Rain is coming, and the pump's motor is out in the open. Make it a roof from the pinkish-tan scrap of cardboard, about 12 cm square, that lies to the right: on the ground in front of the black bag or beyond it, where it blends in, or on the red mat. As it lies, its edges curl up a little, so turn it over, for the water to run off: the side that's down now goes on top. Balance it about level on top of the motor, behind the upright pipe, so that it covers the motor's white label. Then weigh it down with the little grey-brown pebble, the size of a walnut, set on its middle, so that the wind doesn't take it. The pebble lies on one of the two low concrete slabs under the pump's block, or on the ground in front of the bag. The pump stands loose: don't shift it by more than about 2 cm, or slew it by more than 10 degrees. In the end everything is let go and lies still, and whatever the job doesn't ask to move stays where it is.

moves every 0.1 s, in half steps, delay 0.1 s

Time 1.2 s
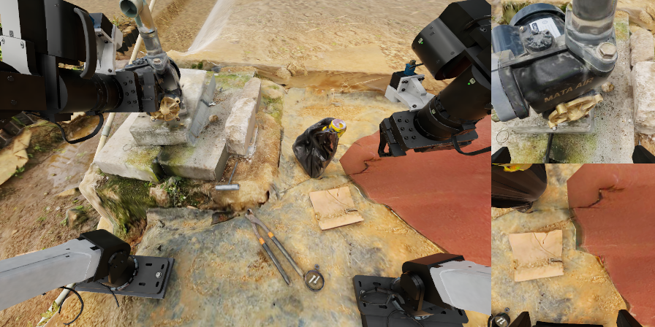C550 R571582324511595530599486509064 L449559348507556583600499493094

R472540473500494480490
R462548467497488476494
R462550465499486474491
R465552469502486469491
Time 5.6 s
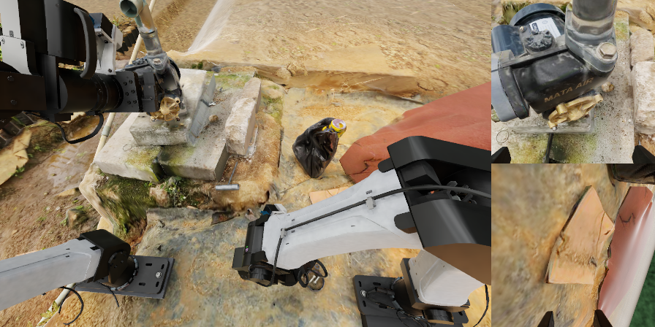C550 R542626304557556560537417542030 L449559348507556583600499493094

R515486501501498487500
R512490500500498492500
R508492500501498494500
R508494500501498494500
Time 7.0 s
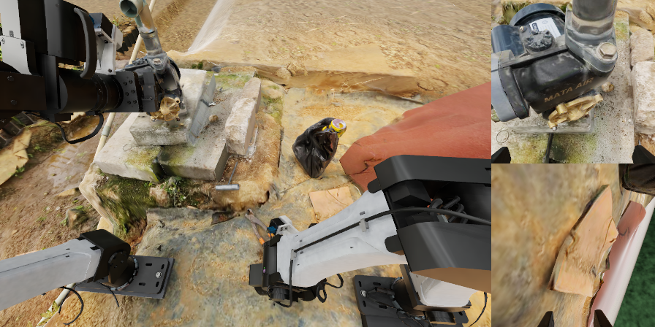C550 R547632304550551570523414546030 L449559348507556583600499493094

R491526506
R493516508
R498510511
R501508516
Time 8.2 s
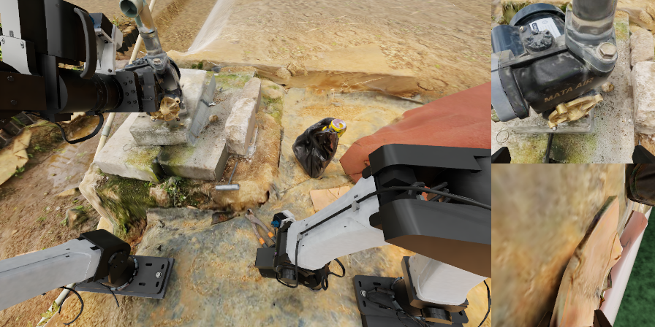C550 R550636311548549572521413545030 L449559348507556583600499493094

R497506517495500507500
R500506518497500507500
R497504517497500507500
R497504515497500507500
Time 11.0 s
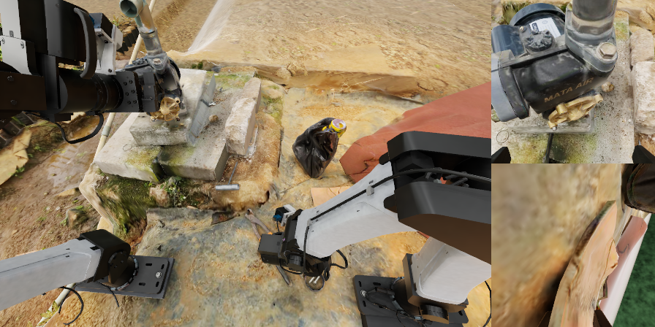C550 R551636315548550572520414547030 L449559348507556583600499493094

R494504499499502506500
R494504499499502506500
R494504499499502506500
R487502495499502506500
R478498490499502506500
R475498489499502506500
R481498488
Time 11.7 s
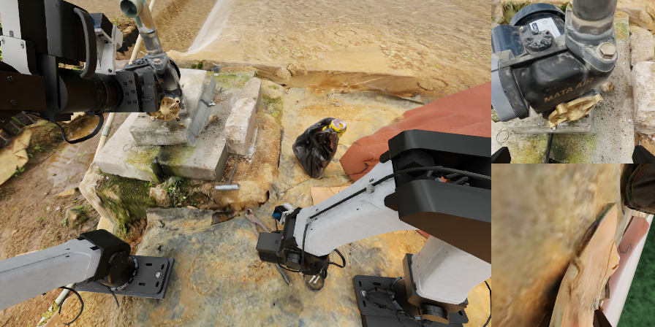C550 R548635315547552572525415546030 L449559348507556583600499493094

R496500489497500496488
R502500489497500495488
R503496493499500496475
R501492494499500496481
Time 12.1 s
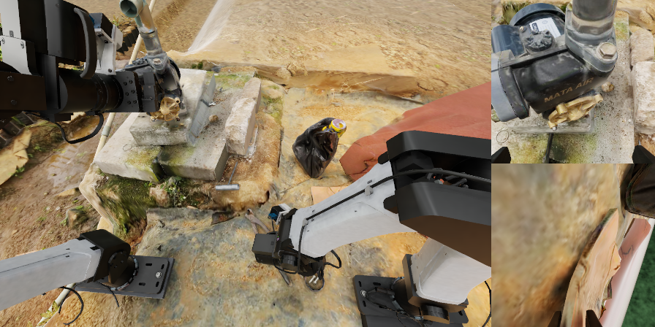C550 R548634315547551573523414546016 L449559348507556583600499493094

R495480495501502514485
R484470493501504533488
R480460492502506549489
R476458491501504555491
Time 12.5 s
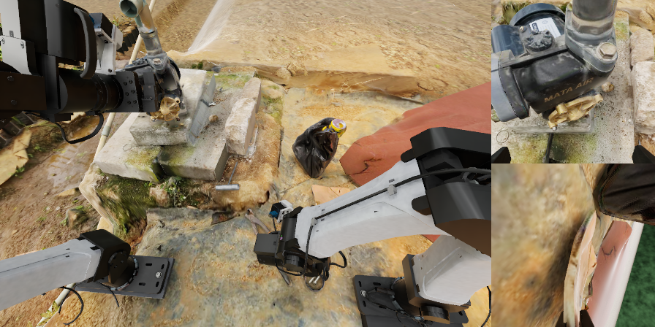C550 R548628316544548576524413542010 L449559348507556583600499493094

R478460490501504555492
R476460493504502556492
R478458494505502554492
R485456495507500552492
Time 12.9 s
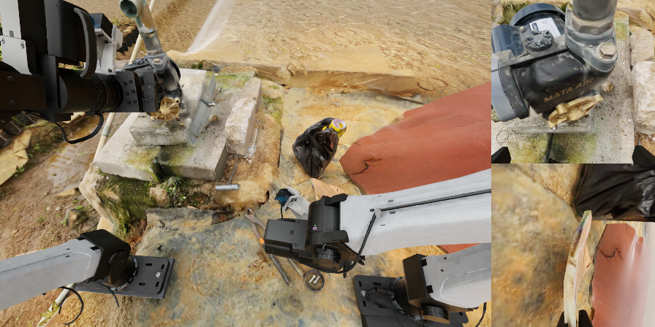C550 R546619315531556576546421539008 L449559348507556583600499493094

R493452495508500547492
R499452496509500545492
R503452495509500545492
R505452495511500543492
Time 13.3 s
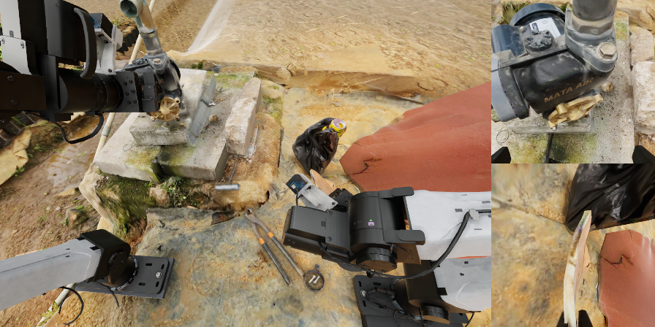C550 R545610315516559579566434536008 L449559348507556583600499493094

R503470495509500531492
R500486498503500516492
R496502499
R494504499
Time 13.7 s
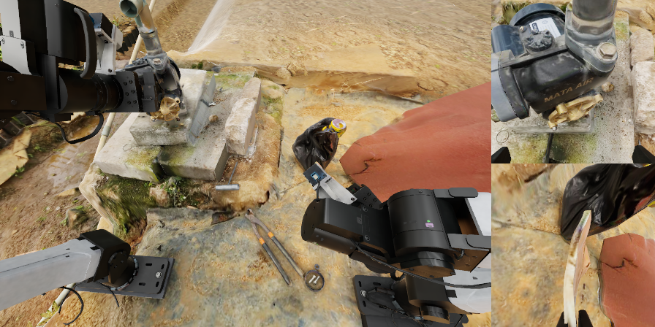C550 R547604314508558581575443534008 L449559348507556583600499493094

R494502499
R494502499
R494502499
R494502499
R494502499
R494502499
R494502499
R494500501
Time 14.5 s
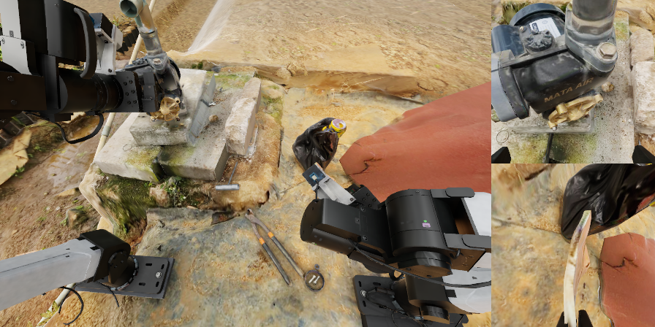C550 R547605314508558581574442534008 L449559348507556583600499493094

R496500501
hold
hold
hold
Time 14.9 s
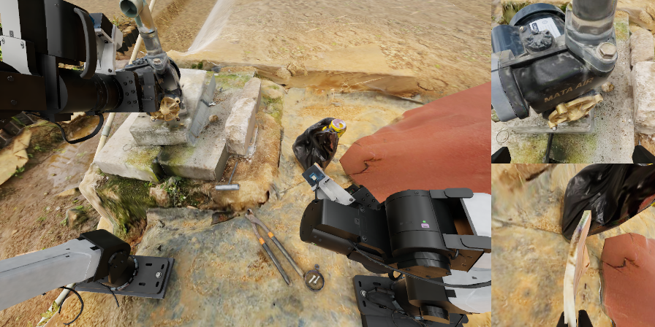C550 R546605314508558581575443534008 L449559348507556583600499493094

hold
R488486502500504518492
R478474505497506533492
R469460507495510546492
R461448510495512552492
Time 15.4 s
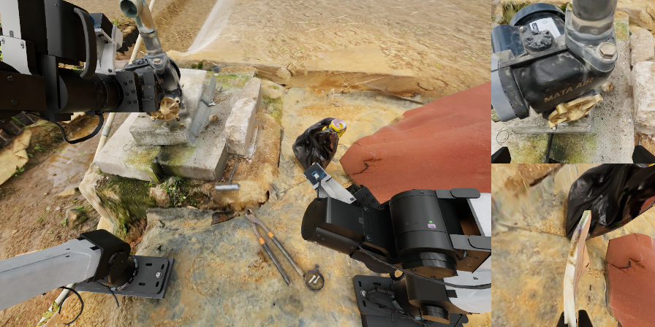C550 R545604314504559580579449534008 L449559348507556583600499493094

R456440515493514555492
R457440517491514557492
R454438522491514557492
R452434524491514557492
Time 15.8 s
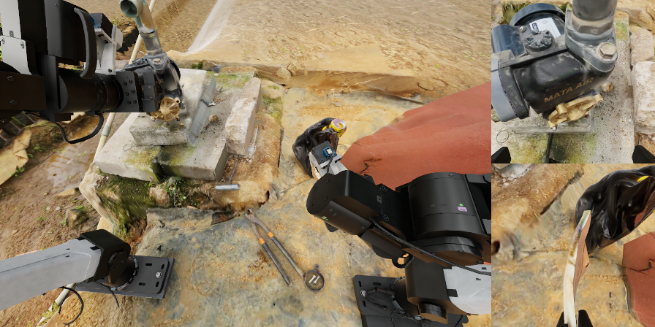C550 R540597316495562578591471529008 L449559348507556583600499493094

R447430529490514559492
R444428534490514559492
R443430541490514557492
R440428543490512557492
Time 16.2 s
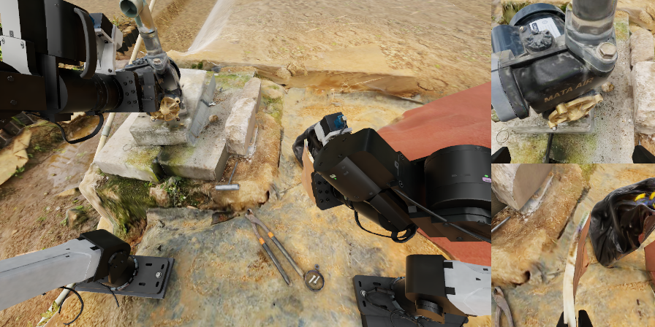C550 R535588321486564576598496521008 L449559348507556583600499493094

R437424550490512559492
R436420554492512561492
R433418561492510561492
R432416565493508563492
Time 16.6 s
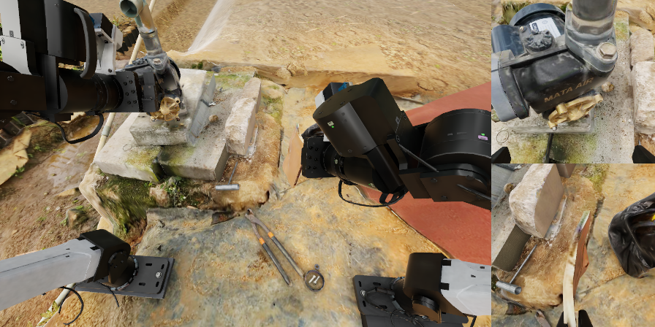C550 R527578330476563573596525511008 L449559348507556583600499493094

R430414574493506563492
R426410577493504565492
R429412578494500560492
R432416574496498558492
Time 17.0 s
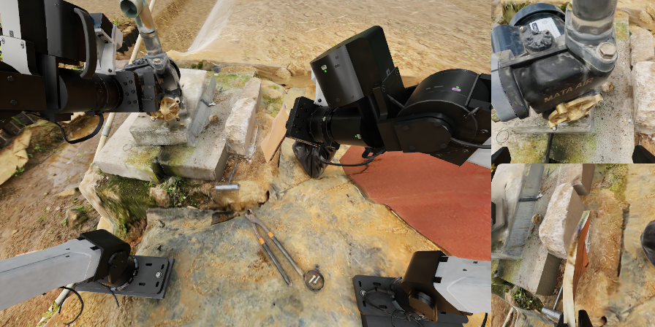C550 R520570342464560571587549502008 L449559348507556583600499493094

R442424563498496549492
R442426563500494547492
R443424569502494547492
R443424571502494547492
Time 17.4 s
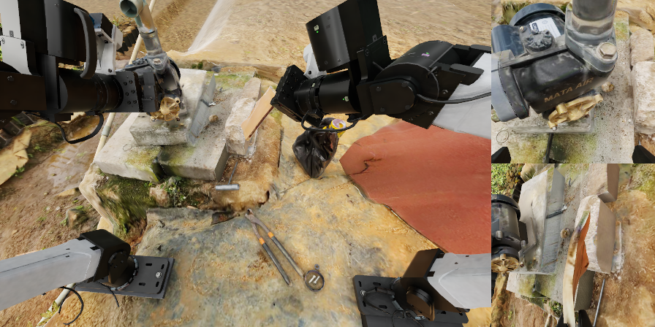C550 R514564350455556569577564499008 L449559348507556583600499493094

R444426573502492547492
R444424575503488544492
R445422577503488544492
R445424579505486544492
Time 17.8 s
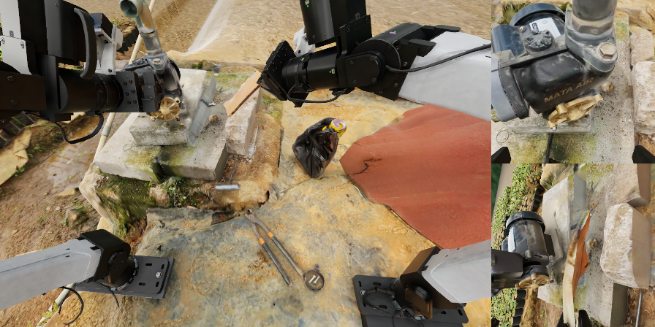C550 R507558364443549566563578496008 L449559348507556583600499493094

R445426577505484544492
R445428579505482544492
R459438556507486533492
R459440556507484533492
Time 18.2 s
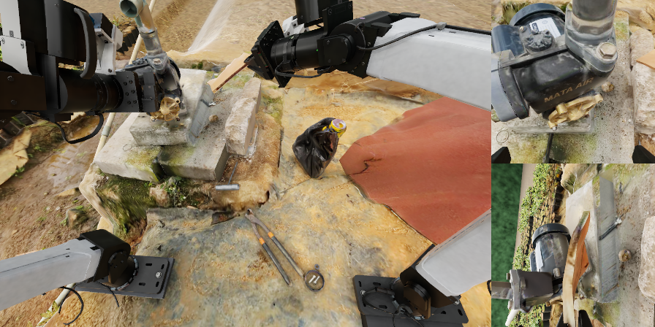C550 R501555375434542563551586496008 L449559348507556583600499493094

R457438558509482533492
R450434576510480537492
R463446559510484529492
R462452555510480529492
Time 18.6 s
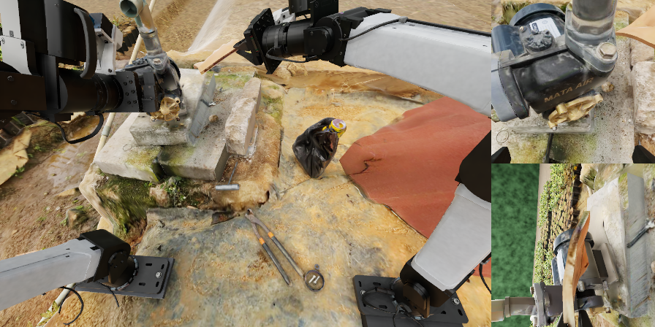C550 R494551386425532558537593497008 L449559348507556583600499493094

R460450555512478530492
R458444564515478532492
R468454554514480526492
R474462542513482522492
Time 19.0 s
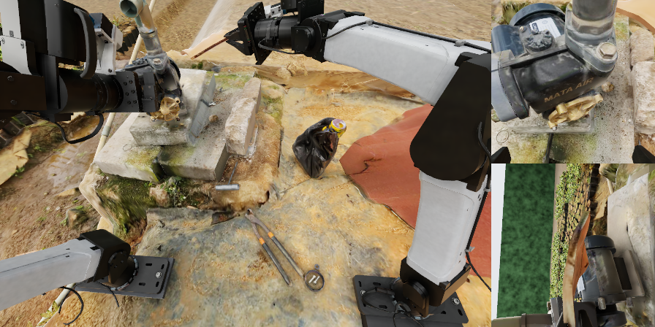C550 R488549395418523552527596500008 L449559348507556583600499493094

R478460533514482519492
R480460531516484519492
R483466528516486517492
R489472525515488513492
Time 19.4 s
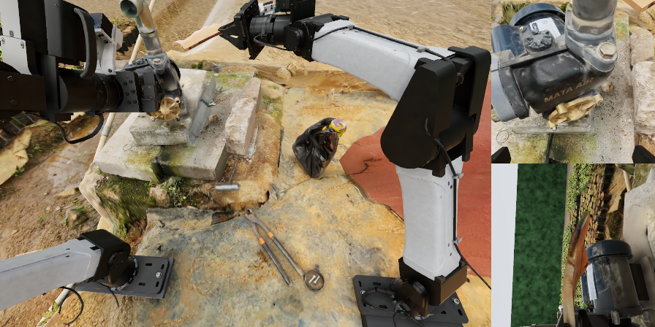C550 R485547400413516547519598503008 L449559348507556583600499493094

R492472522515490511492
R494472522515490511492
R494472520515490511492
R494476520513490512492
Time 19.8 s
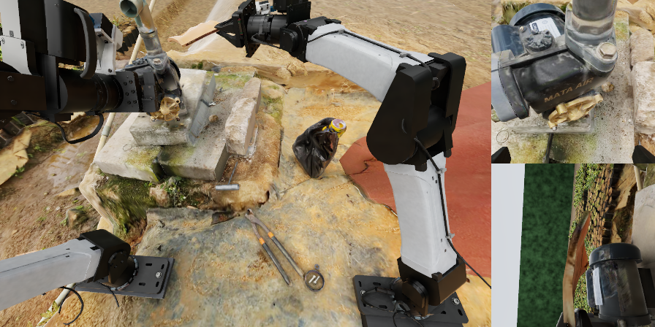C550 R483546402411512544516599505008 L449559348507556583600499493094

R495480517512492510492
R500482512512494508492
R504482507511496506492
R506478507511498506492
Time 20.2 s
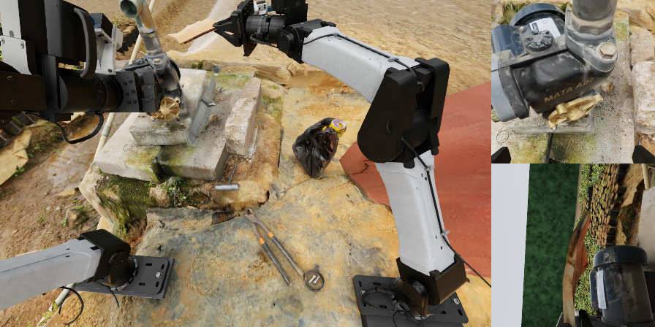C550 R482546404410509542513599506008 L449559348507556583600499493094

R506480507511498504492
R506480507511498504492
R506480507511498504492
R506482507511498504492
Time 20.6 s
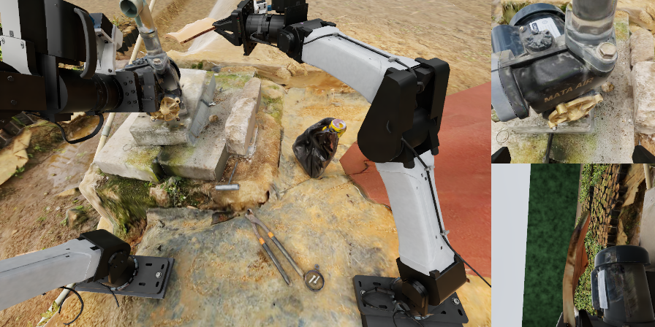C550 R482546404410509542513599507008 L449559348507556583600499493094

R506484507511498504492
R506484507511498504492
R506484507511498504492
R506484507511498504492
R506484507511498504492
R506486507509500502492
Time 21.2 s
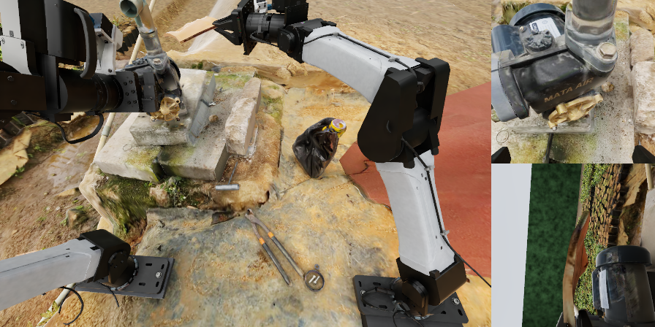C550 R482545404409508542512599508008 L449559348507556583600499493094

R503490505507500503492
R500496502
hold
hold
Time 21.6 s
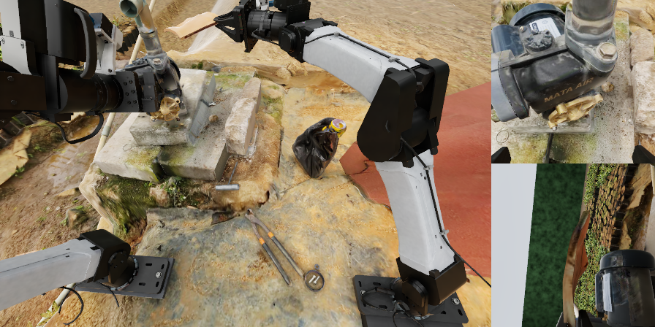C550 R483544405409505542511599511008 L449559348507556583600499493094

hold
R498504502
R498504502
R498504502
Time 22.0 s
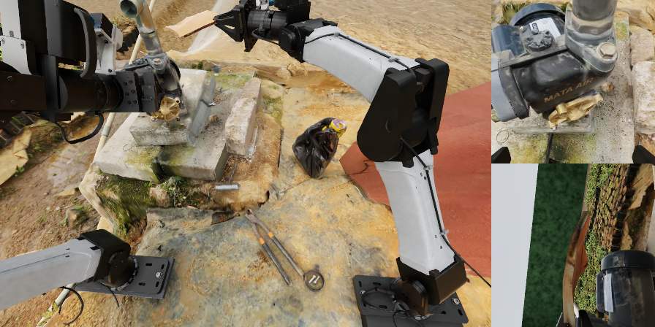C550 R483543405409505542510599511008 L449559348507556583600499493094

hold
hold
hold
hold
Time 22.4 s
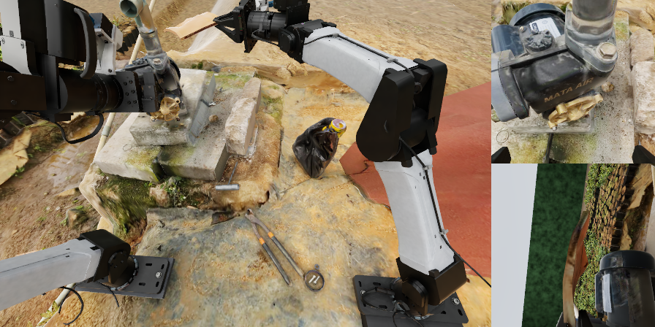C550 R482544405409505542511599511008 L449559348507556583600499493094

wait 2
R500504500
R500504500
hold
R500504500
R474512491500502502492
R445522483503504504492
R448522484503504505492
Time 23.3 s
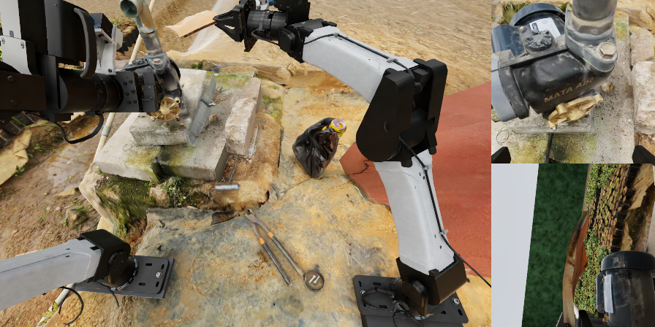C550 R482544405409504542510599512008 L449559348507556583600499493094

R432524477504506507492
R426520477504510511492
R445516489504510509492
R440520488502512510492
